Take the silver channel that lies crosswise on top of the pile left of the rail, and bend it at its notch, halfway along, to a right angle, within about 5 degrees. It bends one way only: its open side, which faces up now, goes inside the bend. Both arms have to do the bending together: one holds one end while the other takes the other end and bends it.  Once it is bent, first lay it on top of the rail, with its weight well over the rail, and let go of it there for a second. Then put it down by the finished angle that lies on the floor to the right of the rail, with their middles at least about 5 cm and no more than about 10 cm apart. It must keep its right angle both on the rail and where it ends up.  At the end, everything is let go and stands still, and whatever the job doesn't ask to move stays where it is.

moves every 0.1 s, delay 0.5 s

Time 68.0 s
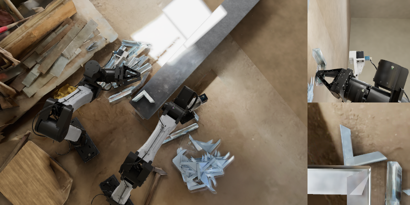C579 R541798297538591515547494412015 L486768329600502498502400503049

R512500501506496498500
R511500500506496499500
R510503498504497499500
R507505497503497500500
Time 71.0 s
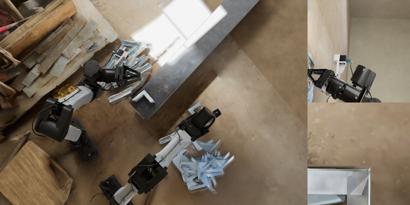C579 R559815286538590522551499414015 L486768329600502498502400503049

R507508506
R506507505
R504505504
R503507503
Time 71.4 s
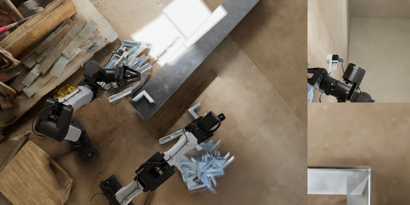C579 R564822283538590521550499414015 L486768329600502498502400503049

R501510501
R500512501
R500512500
R501510501
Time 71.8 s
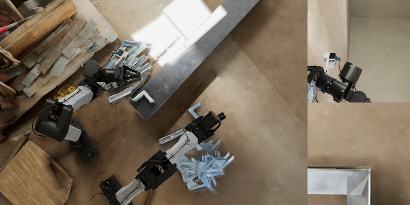C579 R566825285539589522551500414015 L486768329600502498502400503049

R501507501
R500507500
R499507499
R498507499
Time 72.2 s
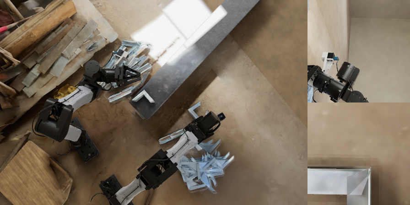C579 R566827285539589523551500414015 L486768329600502498502400503049

R498507498
R498507498
R498506498
R497506498
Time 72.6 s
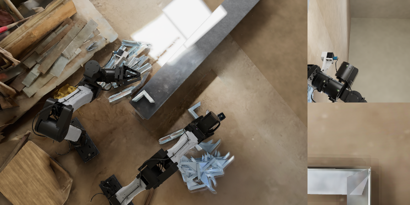C579 R567828286540588524551500414015 L486768329600502498502400503049

R497506498
R497506498
R497506498
R497506498
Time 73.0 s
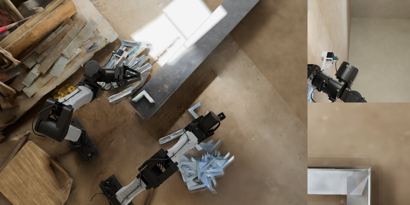C579 R567828286541588524551500414015 L486768329600502498502400503049

R497506498
R497505498499500502515
R497505498499500502515
R497505498499500502510
R495505501
R495505501
R496505500
R496484499
R495463499
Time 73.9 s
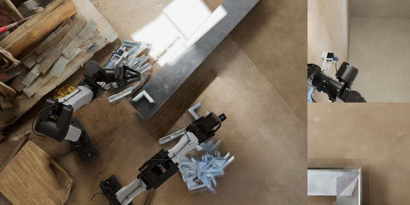C579 R568828285541588523550500413028 L486768329600502498502400503049

R493444497
R493425497
R499426502503500496500
R502410505505500493500
R504423506506500492500
R500417504506500492500
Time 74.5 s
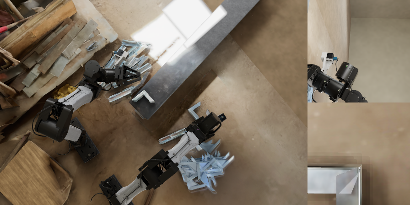C579 R566828284538590522550500414029 L486768329600502498502400503049

R500430504506500493500
R502438505506500492500
R504446508506500492500
R504452507506500492500
